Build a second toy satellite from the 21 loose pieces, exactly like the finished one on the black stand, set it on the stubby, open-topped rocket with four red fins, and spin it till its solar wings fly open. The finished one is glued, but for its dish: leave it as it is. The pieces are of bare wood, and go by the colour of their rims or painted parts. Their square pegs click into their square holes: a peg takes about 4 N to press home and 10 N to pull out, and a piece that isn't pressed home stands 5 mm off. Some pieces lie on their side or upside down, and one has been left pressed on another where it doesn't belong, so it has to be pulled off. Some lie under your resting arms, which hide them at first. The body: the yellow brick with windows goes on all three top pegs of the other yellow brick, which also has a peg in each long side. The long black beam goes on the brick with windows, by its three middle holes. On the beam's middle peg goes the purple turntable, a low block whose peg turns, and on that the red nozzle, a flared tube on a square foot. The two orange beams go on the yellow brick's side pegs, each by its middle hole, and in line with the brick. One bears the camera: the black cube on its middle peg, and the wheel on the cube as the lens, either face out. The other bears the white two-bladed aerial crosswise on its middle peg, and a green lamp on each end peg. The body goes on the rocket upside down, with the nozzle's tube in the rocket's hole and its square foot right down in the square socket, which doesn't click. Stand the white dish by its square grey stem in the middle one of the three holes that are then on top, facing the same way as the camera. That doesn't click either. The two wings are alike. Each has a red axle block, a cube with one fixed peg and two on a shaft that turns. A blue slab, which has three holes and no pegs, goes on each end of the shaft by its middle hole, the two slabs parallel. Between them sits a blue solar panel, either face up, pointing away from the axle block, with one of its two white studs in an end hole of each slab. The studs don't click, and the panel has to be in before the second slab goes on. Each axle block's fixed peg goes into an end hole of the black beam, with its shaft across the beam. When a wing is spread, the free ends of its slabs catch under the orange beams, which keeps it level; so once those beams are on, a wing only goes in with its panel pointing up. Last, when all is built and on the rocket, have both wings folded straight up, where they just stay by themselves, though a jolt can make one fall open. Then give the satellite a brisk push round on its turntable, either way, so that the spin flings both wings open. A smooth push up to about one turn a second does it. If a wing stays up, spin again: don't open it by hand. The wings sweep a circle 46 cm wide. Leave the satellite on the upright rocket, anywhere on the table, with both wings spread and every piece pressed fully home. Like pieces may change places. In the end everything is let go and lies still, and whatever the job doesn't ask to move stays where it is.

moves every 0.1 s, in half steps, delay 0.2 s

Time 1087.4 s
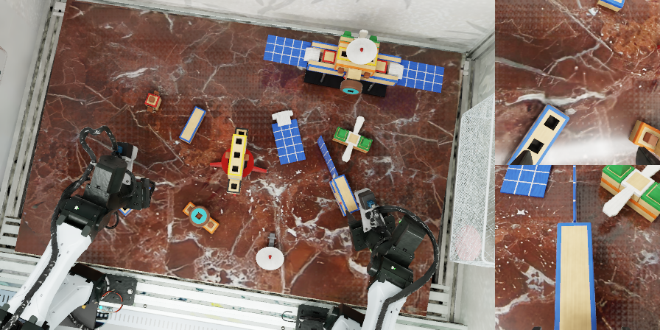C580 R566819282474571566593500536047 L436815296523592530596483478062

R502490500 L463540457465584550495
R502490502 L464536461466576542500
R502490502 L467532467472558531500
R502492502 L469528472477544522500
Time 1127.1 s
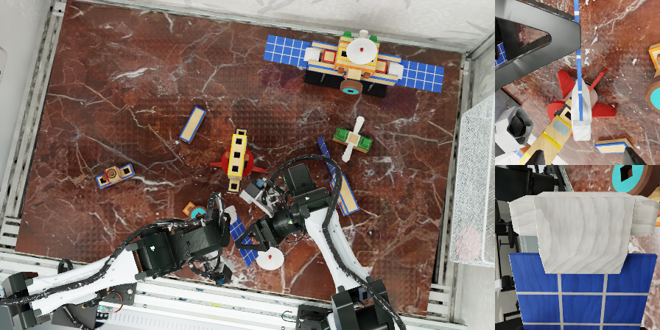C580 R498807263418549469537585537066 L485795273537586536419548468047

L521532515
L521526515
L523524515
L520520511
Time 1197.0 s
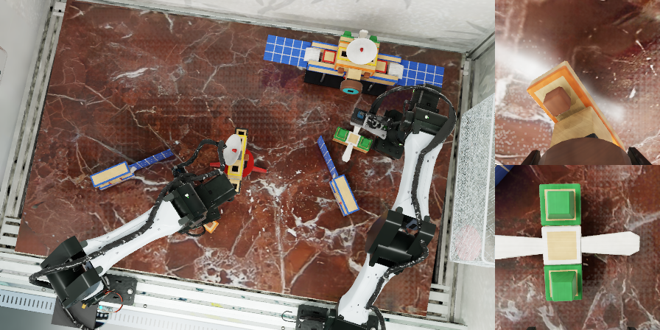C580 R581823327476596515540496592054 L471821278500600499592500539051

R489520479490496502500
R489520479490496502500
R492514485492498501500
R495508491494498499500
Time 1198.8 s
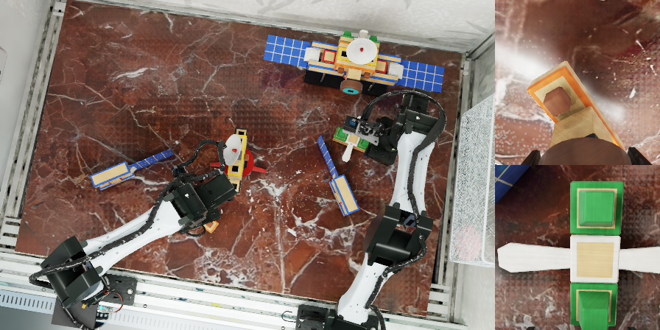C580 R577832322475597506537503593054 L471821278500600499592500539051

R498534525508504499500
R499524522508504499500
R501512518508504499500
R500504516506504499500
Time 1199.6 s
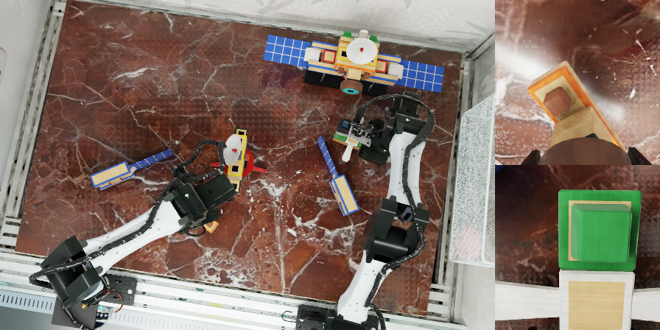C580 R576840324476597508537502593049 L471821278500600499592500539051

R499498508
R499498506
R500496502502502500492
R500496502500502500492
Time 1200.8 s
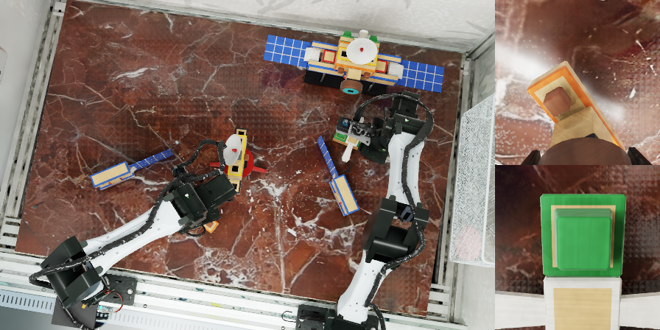C580 R576840325476597510538500592031 L471821278500600499592500539051

R500496502502500500470
R500496502
R500496502
R500496502
R500496502
R500496502
R500496502
R500496502
R500496502
R500496502
R500496502
R500496502
R500496502
R500496502
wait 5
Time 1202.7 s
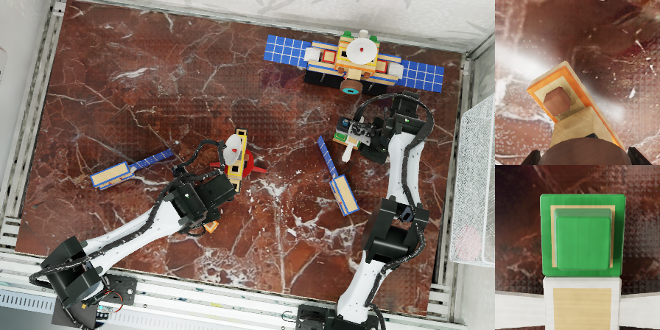C580 R576840325476597510538500592031 L471821278500600499592500539051

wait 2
R496466501502500502490 L479484493498494488490
R492430503507502503490 L456468489497490478490
R484408499511516508490 L439444485498482458490
R473400494514528512490 L442424491499480443490
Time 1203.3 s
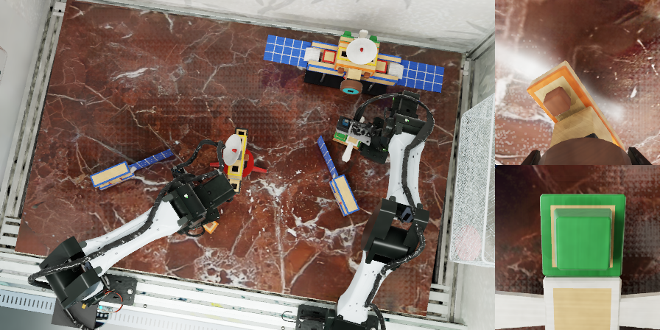C580 R576838325477597511538499592031 L468821276503600498591498541051

R455408485518546526490 L466430503503482429490
R442428479518560536490 L490446514508486422490
R434438482520568548490 L513464528515494417490
R432434494524572553490 L530466540525502411490
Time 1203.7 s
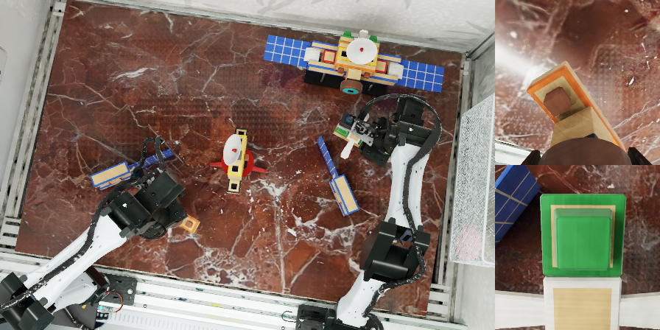C580 R571821321473594523555495584031 L456811276532595503579471554051

R432430504526572561490 L541458552539510409490
R431428509527570569490 L546448560551516409490
R429434511524564577490 L546444564561524414490
R429442509521560582490 L545440566570530418490
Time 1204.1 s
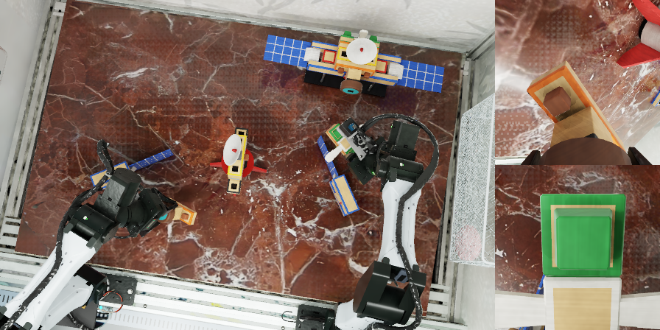C580 R560813314464583542581505559031 L455812281564575514558440555051

R427448509518550588490 L540432565579538425490
R425448510516544591490 L538422563588542430490
R422446508513534595490 L546414572595550435490
R422438506509524596490 L550410577602556442490
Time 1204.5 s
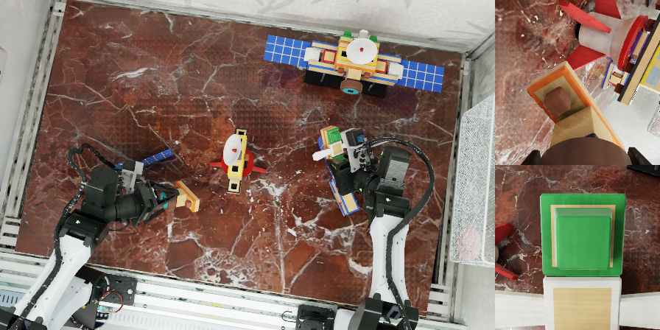C580 R549809310450564558587536534031 L458812290586546523537413533051

R422442504501514597490 L557416580603564446490
R421448500495504598490 L557418580603568450490
R418452494488492595490 L545416570602568454490
R417452489486484593490 L528422552597564461490
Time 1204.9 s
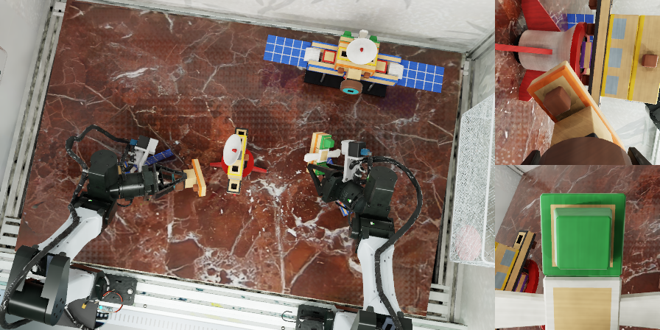C580 R536806306434541563564574520031 L466810303598518511518402501051

R419456486481474584490 L514436524579548472490
R420460480476466579490 L510454511560532481490
R427456483480464564490 L509470505547518487490
R433458484484466551490 L512480512539512490490
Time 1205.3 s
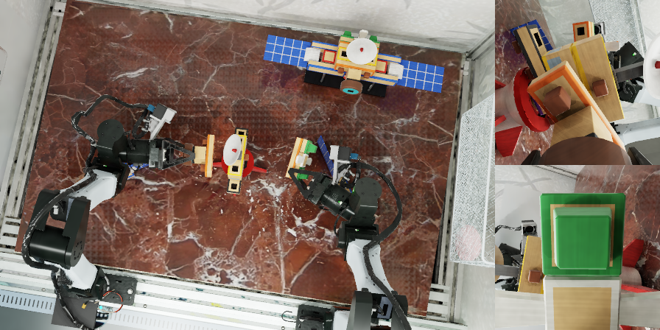C580 R523805303417517553525597507031 L471803312600503492500406466051

R444462489493474533490 L510484513529508493490
R455470495501484520490 L507484507523506494490
R464476504506492511490 L504486501519506495490
R469484511509498507490 L504490499516506496490
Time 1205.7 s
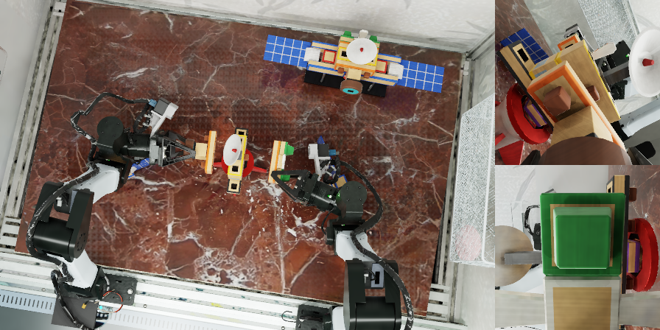C580 R513802300408504538503600496031 L471801314599501490497410457051

R474490516510502502490 L504492499514506496490
R479492521510506502490 L504492499512504498490
R490492526512508500490 L504492499510504498490
R500494526512508500490 L504494497508502499490
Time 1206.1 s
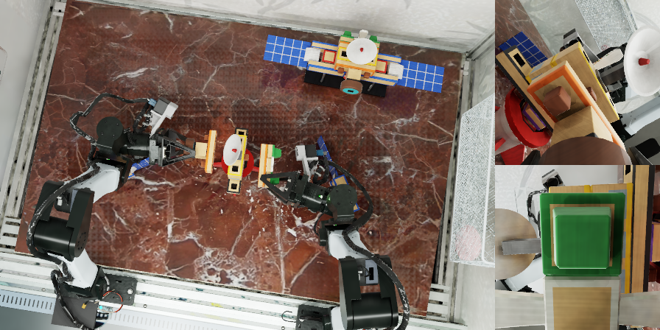C580 R508801298406502534501600495031 L471801314599500489495411454051

R504494526512508500490 L502496498
R504496524512508500490
R504496524512508500490
R504496524512508500490
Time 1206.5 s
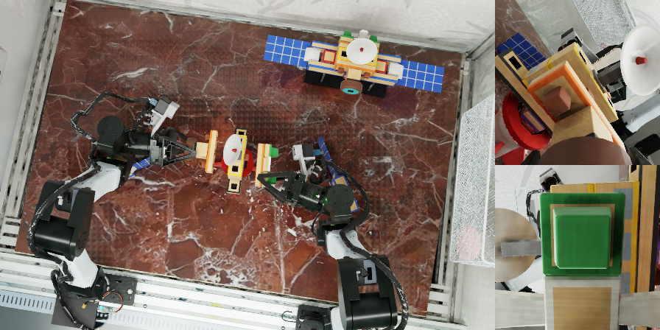C580 R507800298406502534500600495031 L472800314599500488494413452051

R503496520510506500490
R504494512508504501490
R503494506506502501490
R502496502
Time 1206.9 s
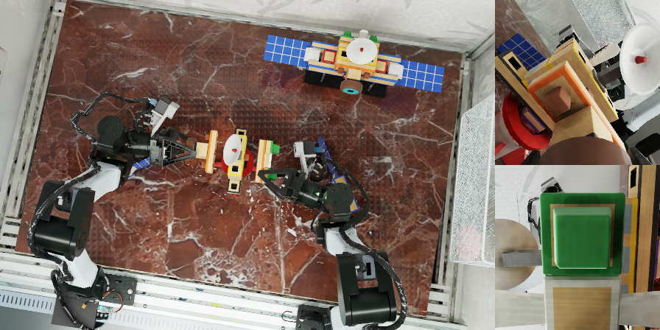C580 R507800301407501537500600499031 L472800314599500488494413451051

hold
hold
hold
hold
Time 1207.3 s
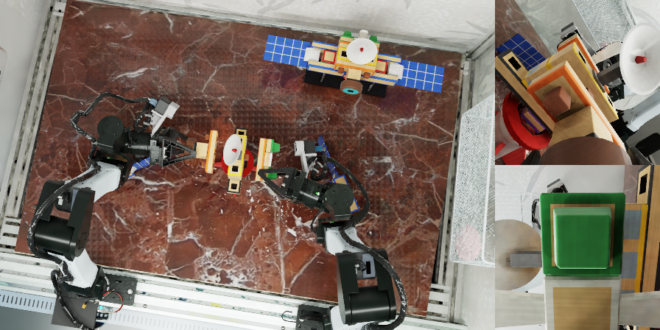C580 R507799301407499537500600501031 L472800314599500488494413451051

hold
L510498498
L517498495500500498490
R490502504 L523496494
R481502507 L526498496
R477502510 L520504501
R477502506 L517508503494498499490
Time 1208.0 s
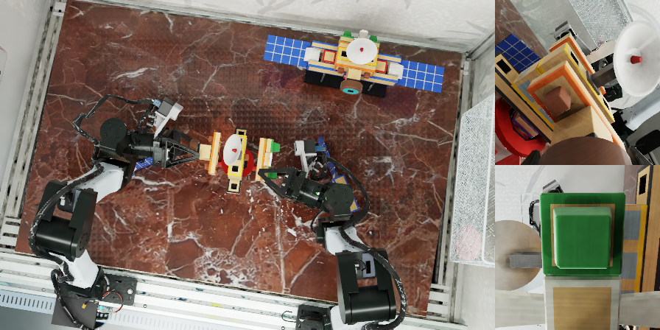C580 R507799301407499537500600501031 L475799312599500486492414449051

R483502505 L513508506494496499490
R486504504 L511510506494496499490
R490504504 L509512507494496501490
R494506503494502499490 L505514507492498501490
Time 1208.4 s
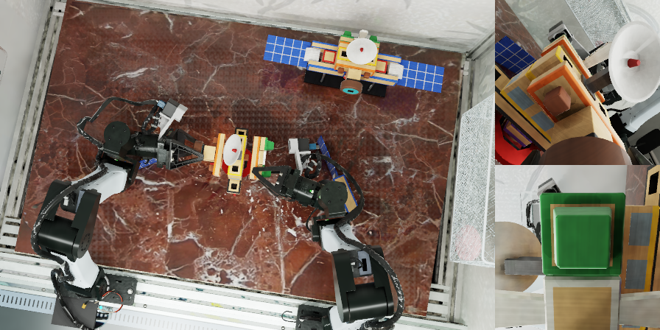C580 R503799302407499537500600502031 L477798312599499486492415448051

R498506502494502499490 L503516508492498501490
R498506502 L503516508492498501490
R498504500 L503516508492498501490
L503514506494498501490
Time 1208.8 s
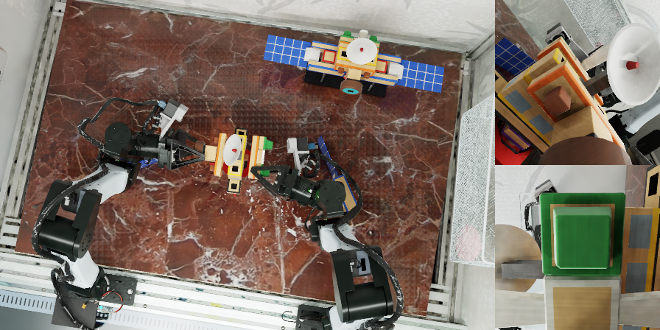C580 R503799302407499537500600501031 L477798312599499486492415448051

L503506506
hold
hold
R500496498
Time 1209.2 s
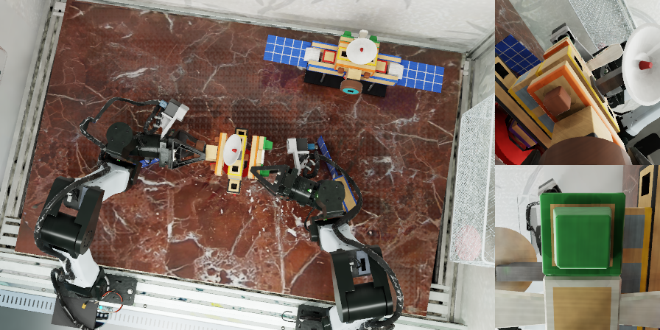C580 R503800302407501538500600499031 L477800312599499487493413451051

R500494498
R500494498
R500494498
R500494498
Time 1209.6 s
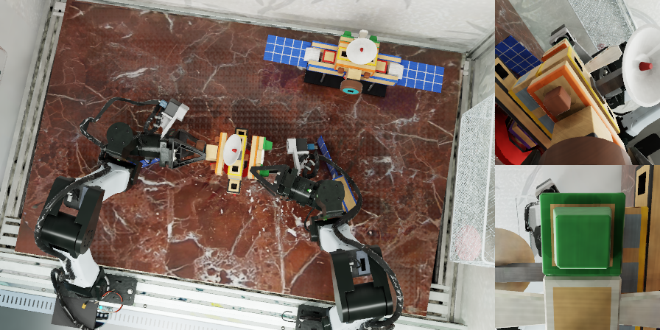C580 R503801302407501538500600498031 L478800313599499487493413451051

R500494498
R500496500
hold
hold
hold
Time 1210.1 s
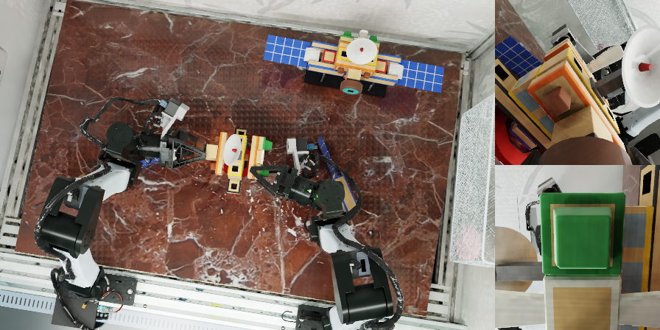C580 R503800302407501538500600499031 L478800313599499487492413451051

R498500498 L502500498
R493500497 L505500495
R491500495502498500490 L505500493500502500490
R491500493 L505500493
R495500495 L503500495
R495500495 L501500496
R497500494 L501500496
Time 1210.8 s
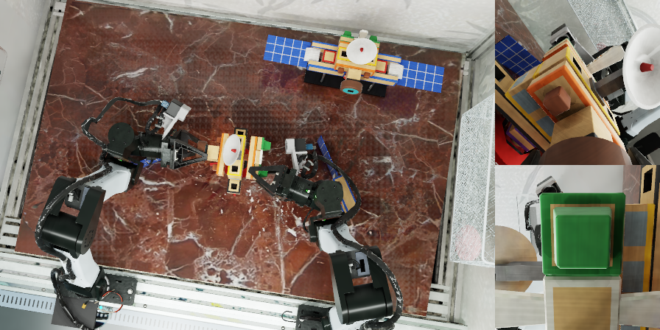C580 R502800302407501537500600499031 L478800312599499487492413451051

R497500494 L499500496
R497500494 L499500496
R497500494 L499500496
R497500494 L499500496
R497502496
R499502496
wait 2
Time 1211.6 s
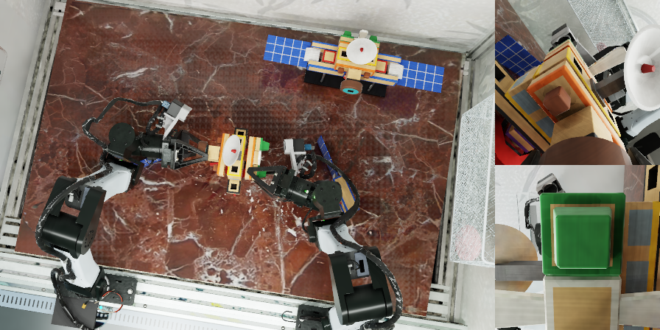C580 R501800302407500537500600500031 L479800312599499487492413451051

hold
hold
hold
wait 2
R499502504 L502500502
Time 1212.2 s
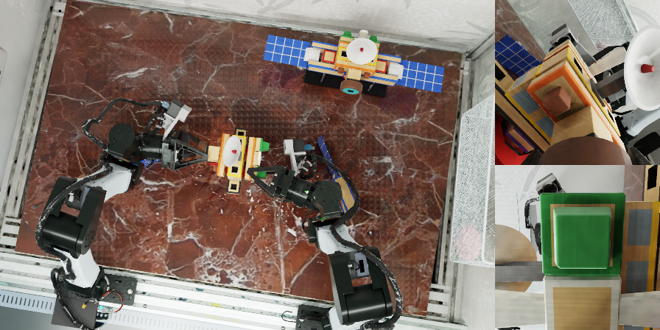C580 R501800302407500537500600500031 L479800312599498487492414450051

R495502509498502500490 L505500505498498500490
R484500499500496500490 L514500500498500500490
R472500488500488500490 L521498493498504500490
R462498476500482500490 L528498486500506500490
R454498467500474500490 L534498483500508500490
R445498456500468500490 L539496476500510500490
R437496445500462500490 L542496471500512500490
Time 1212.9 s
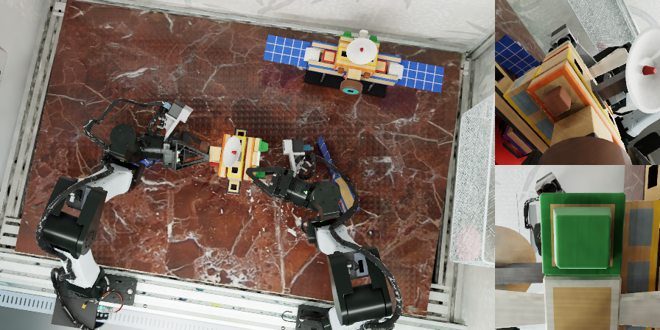C580 R500800301407500537500600500031 L480800311599498487492413450051

R429496434500454500490 L547496466500514500490
R421496421500448500490 L554494459500518500490
R423496423498448500490 L554494459500518500490
R426496425498448500490 L552496459500518500490
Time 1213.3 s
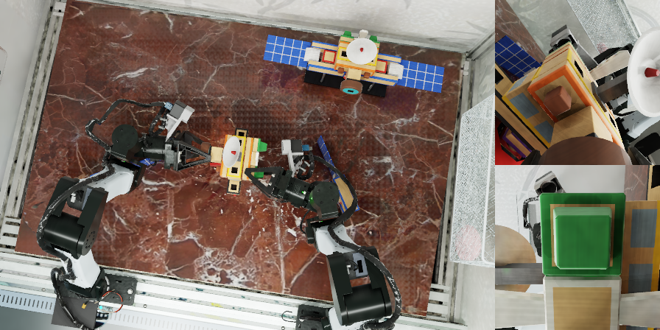C580 R499800301407500537501600501031 L481800311599498487492414450051

R440496440498458502490 L542496469500514500490
R453496457498468502490 L533496479500510502490
R465498473496476501490 L522498486500508502490
R478498487496486501490 L515498494498504502490
R492500501496494501490 L504500501498502500490
R506502515496504501490 L496500511498498500490
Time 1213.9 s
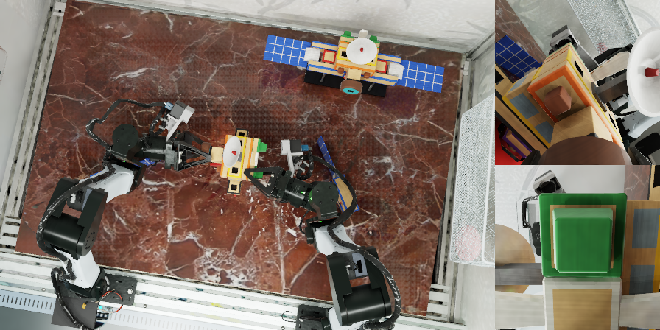C580 R499800301407500537501600501031 L481800311599499487492414450051

R504500514 L497500509
R504502514 L497500509
R502502510 L499500508
R502502510 L499500508
R500502510 L499500508
R500500510 L499500506
R500500510 L501500506
R501500508 L501500506
R501502508 L501500504
R501502506
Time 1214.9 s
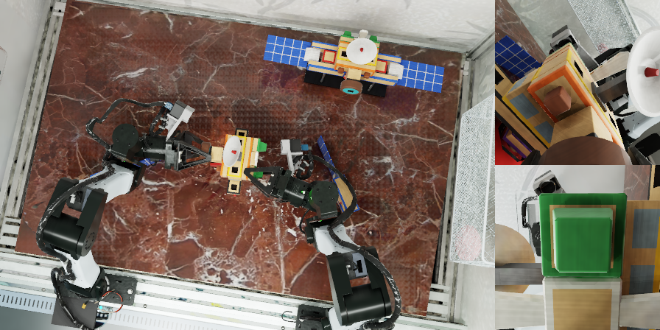C580 R499800302407501537501600500031 L481800312599499487493413451051

R501502504
hold
hold
hold
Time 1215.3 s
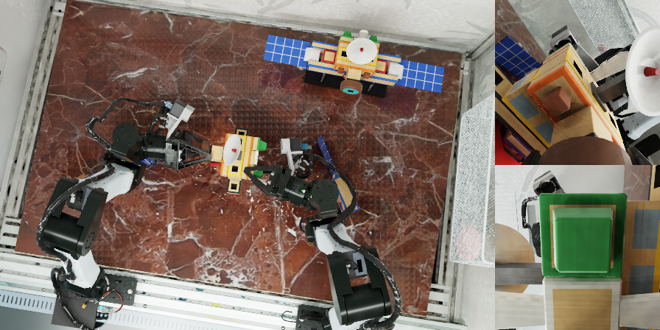C580 R499800302407501537501600500031 L481800312599499487493413451051

R500502502500500500518 L500500500500500500517
R500502502500500500518 L500500500500500500517
R500502502500502500516 L500500500500500500515
hold
R501502496
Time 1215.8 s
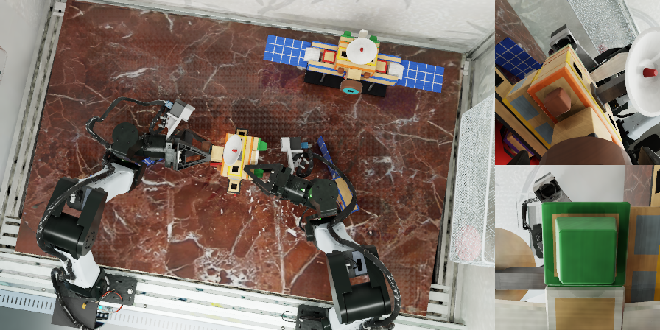C580 R499799303407500538501600500047 L481799312599499487493413451066

R499504494
R518504485 L480494501502500500500
R537504478 L460484502504500499500
R562502466 L434486502508494499500
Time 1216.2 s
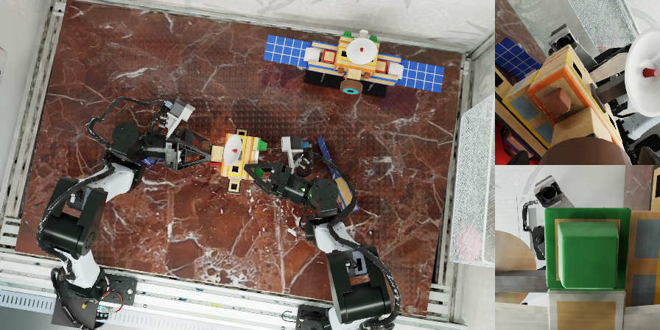C580 R500800303408500538500600500047 L481799312599499487493413451066

R572492458502494500500 L417488499510488498500
R568484453504490499500 L411494489514468502500
R555486453504488499500 L413494487519454505500
R528490459504488499500 L414496483527438520500
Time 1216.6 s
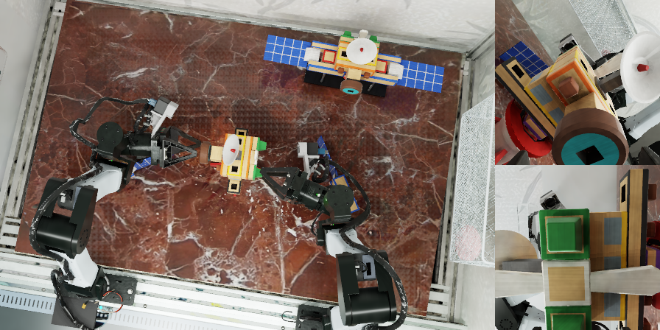C580 R512801301409501542500600498047 L469800314600499496497413450066

R507494469502488500500 L416504491531428532500
R494494477504488499500 L414520491528428550494
R493494483504492499500 L410540492520432564494
R496494484504494499500 L408554494510442579493
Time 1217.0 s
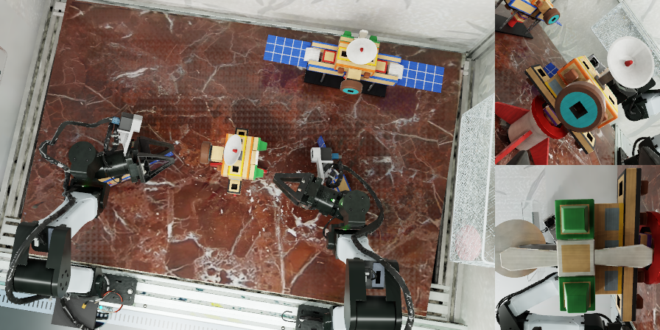C580 R516800298408501540500600498047 L455795311596506528523424438065

R496494486502494500500 L405564486502452589500
R496494488 L404570481491468599495
R497494492 L403566473486480603500
R499498494 L403574462478498605500
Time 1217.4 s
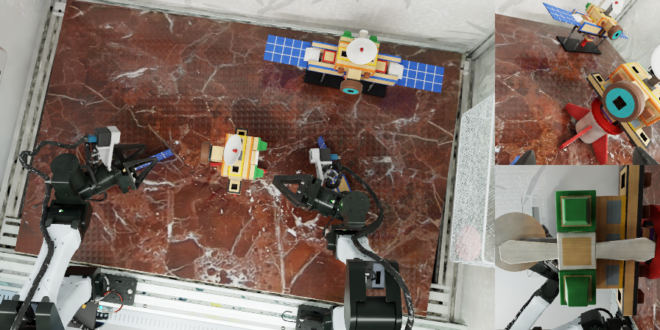C580 R516800296408501538500600499047 L443796312577533555563448443057

L406580452468510606500
L409574447463524603500
L410564443461534599500
L418554438460548591500
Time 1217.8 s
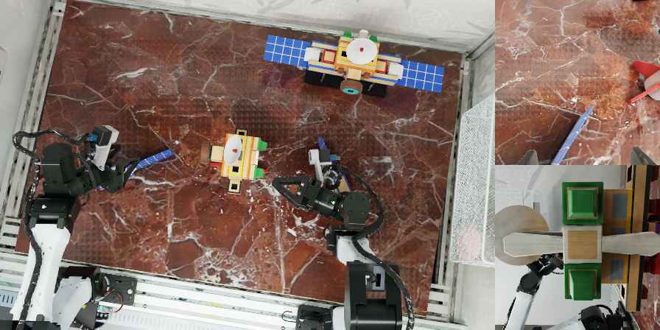C580 R516799296407500537500600500047 L430801311551569552582480446055

L423544433459556585500
L425538433455564578500
L425532433452566572500
L431528436453564560500
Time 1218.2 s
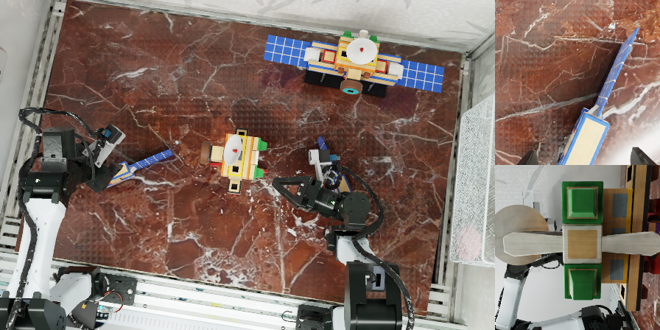C580 R516799296407500537500600500047 L419806308526592530572503430055

L438526439453560552500
L453526445463546536500
L462524451471534525500
L473520460480522513500
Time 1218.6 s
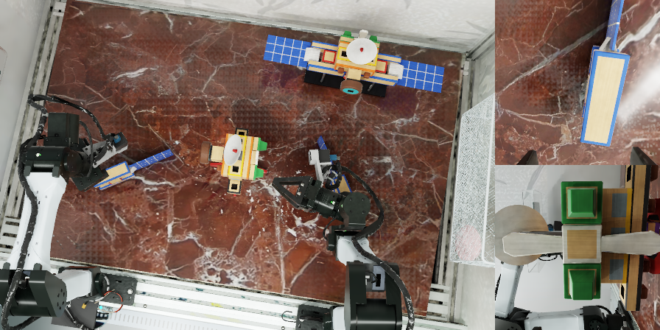C580 R516799296407500537500600499047 L410811305505599509549505413055

L480520465483514509500
L487518466484508504500
L491516467486504502500
L493512469486502502500
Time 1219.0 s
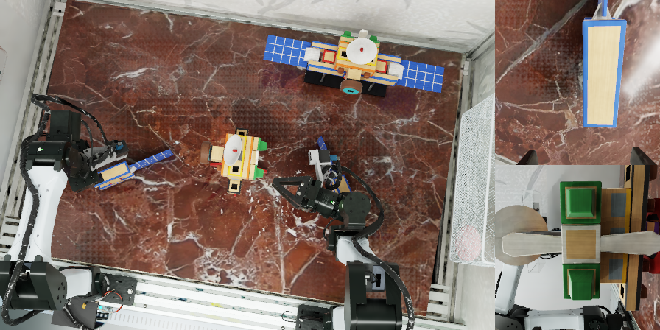C580 R516800296407501537500600499047 L407813304500600505541505409055

L495510470488502502500
L495510470488502502500
L497510470488500500500
L498508474490500500500
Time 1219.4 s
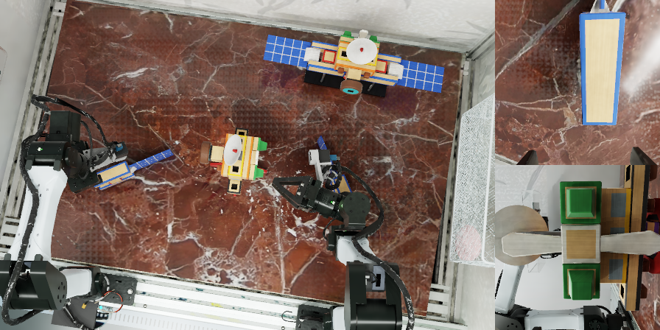C580 R516800296407501537500600499047 L407813303500600505540504408055

L499504480492500499500
L500500486
L501500492
L501498496
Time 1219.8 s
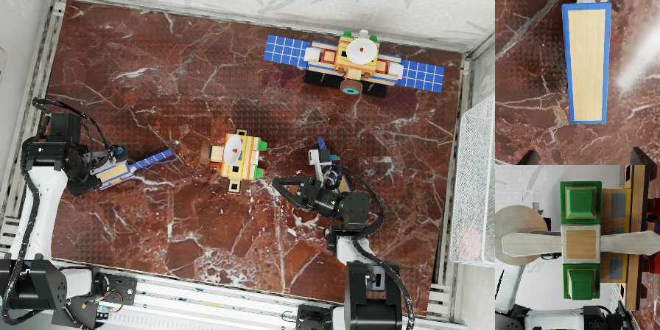C580 R516800296407501537500600499047 L406814300500600500540500408055

hold
hold
hold
hold
